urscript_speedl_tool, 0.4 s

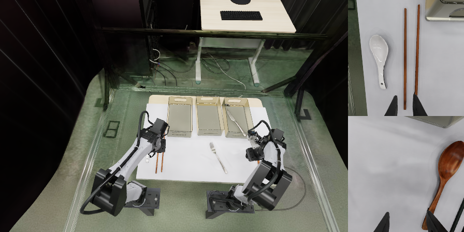R 415 914 364, -1 97 24, 98 -3 18, 46. L -90 872 390, 1 96 27, 100 1 -5, 17. Camera 981, 0 83 56, 100 0 0

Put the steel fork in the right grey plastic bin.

speedl(in_tool([0.021, -0.135, -0.002, 0.08, -0.05, -0.19]), a=5) # right
rq_move(126) # right
speedl(in_tool([0.000, 0.000, 0.000, 0.00, 0.00, 0.00]), a=5) # left
rq_move(207) # left
